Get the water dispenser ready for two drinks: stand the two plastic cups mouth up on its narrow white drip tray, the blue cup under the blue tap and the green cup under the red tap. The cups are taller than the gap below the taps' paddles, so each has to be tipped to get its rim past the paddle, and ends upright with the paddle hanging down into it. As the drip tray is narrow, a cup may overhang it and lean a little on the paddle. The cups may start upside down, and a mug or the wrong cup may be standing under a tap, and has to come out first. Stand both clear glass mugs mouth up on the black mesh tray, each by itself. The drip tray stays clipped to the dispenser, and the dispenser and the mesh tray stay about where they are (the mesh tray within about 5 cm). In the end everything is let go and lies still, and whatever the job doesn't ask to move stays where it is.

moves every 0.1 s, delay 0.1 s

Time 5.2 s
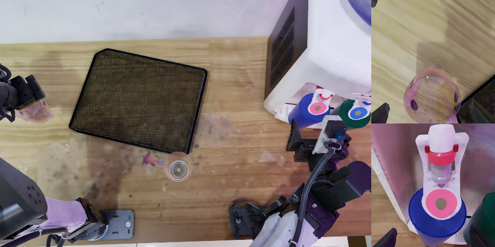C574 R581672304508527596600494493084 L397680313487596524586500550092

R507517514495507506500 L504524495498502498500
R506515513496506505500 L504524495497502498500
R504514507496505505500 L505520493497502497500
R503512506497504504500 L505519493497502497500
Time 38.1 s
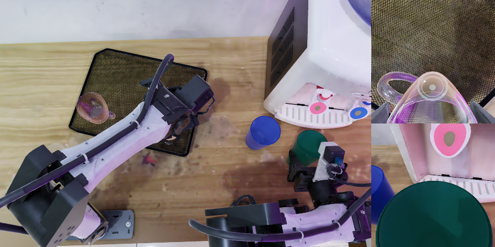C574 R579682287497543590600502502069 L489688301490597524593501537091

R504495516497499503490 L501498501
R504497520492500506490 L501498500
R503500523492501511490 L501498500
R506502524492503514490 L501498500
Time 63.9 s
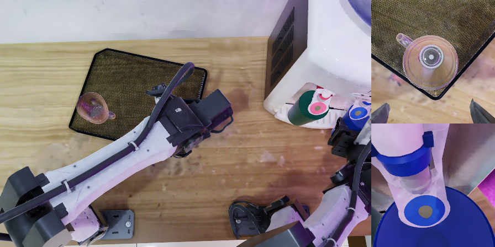C574 R609674303532545583594493468068 L495675291489596525593500537091

R489514507506498507490
R489514507506498507490
R488515506505498508490
R488515506505497508490
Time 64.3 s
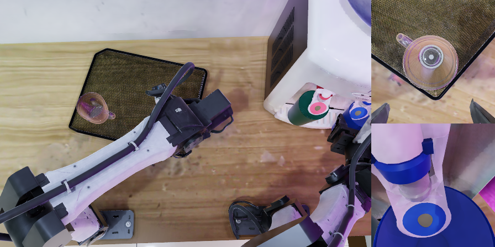C574 R610674305532539586594494468068 L495675291489596525593500537091

R488515506505497507490
R488517505504497508490
R487518504503498508490
R487520503503498508490
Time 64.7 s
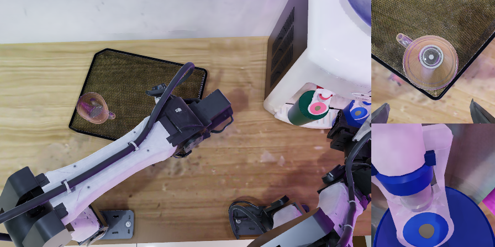C574 R610673308531532590595495469068 L495675291489596525593500537091

R488521502502498508490
R488524501501498509490
R488523501501499508490
R488523500501499507490
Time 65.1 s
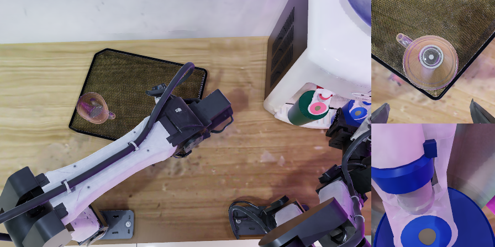C574 R610675309531528591595497469068 L495675291489596525593500537091

R489524499500500507490
R490524499499500508490
R490522498498500508490
R491520497499501507490
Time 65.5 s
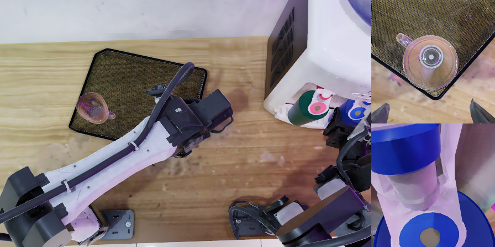C574 R610677310530525592595498470068 L495675291489596525593500537091

R491517497499501506490
R490518496498500507490
R493513497498501505490
R495509497498501504490
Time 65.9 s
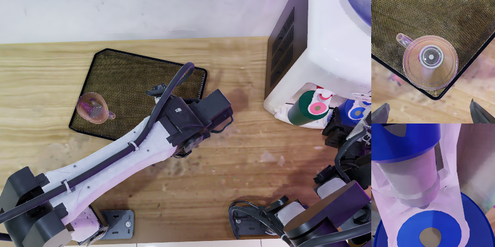C574 R610678311530525592595499469068 L495675291489596525593500537091

R495509497498501504490
R495508498499501503490
R496505498
R496506498
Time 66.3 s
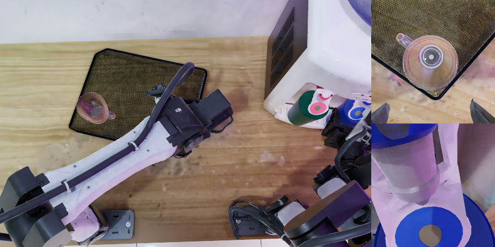C574 R610679311530526592595500469068 L495675291489596525593500537091

R495507498
R495507498
R495507498
R495507498499500503490
R495507498499500503490
R495507498
R495507498
R495507498
R495507498
R491513496498500505490
R487518495497499507490
R486518495497499507490
R488516496497499507490
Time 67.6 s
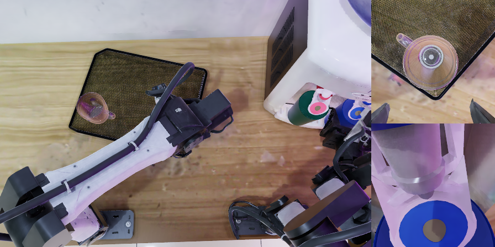C574 R609680310529527592595501469068 L495675291489596525593500537091

R489515496497499506490
R489515496498499506490
R489515496498499506514
R489515496497499507513
R490515497497499507511
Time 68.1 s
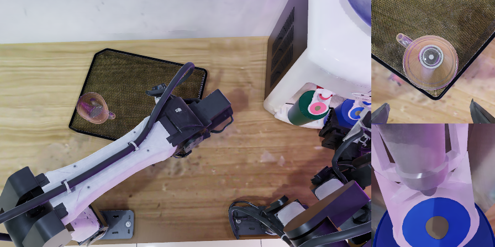C574 R608680310529527592595501469074 L495675291489596525593500537091

R492511497498499505500
R493508498499499503500
R493508498499499503500
R491506489
R490504481500499501500
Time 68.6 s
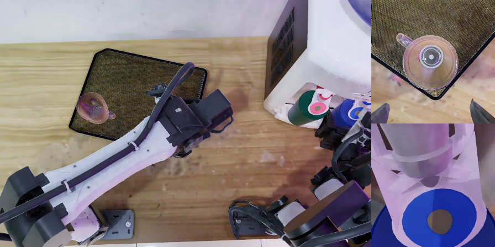C574 R607682310528529591595504470080 L495675291489596525593500537091

R487500475
R487499473
R485500473501497500500
R485499475502496499500
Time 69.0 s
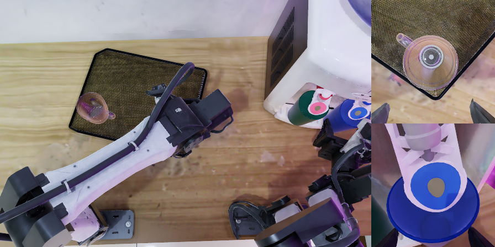C574 R605681302530530591594505468080 L495675291489596525593500537091

R487500484502496499500
R488498487502495498512
R489499488501496499512
R492497488501497498506
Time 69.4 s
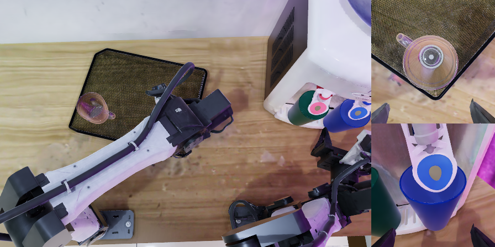C574 R603680296529529591595506468089 L495675291489596525593500537091

R494495491502497497500
R496493491502497496500
R497490491502497496500
R499489494502497495500
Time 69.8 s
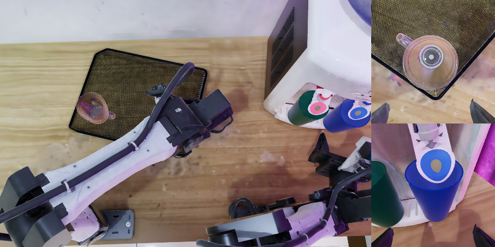C574 R602680292529529591595506468091 L495675291489596525593500537091

R501489498502497494500
R502493500501498496500
R504495500500500497500
R504496499
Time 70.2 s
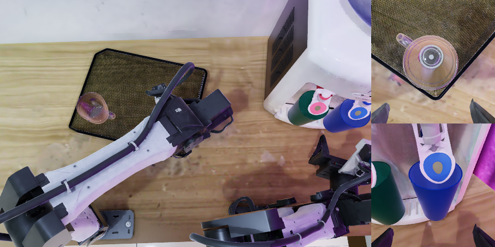C574 R602679292528527592595503470091 L495675291489596525593500537091

R504495499
R504496499
R504496499
R503496499
R504496499
R504496499
R503496499
R503496499
R504496499
R503496499
R503497499
R504497499
R503497499
R503496499
R503496499
R503497499
R503497499
R503497499
R503497499
R503497499
R503497499
R503497499
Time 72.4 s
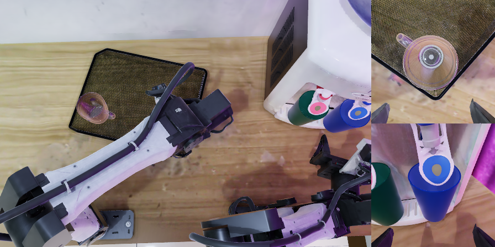C574 R602678292529527592595502470092 L495675291489596525593500537091

done
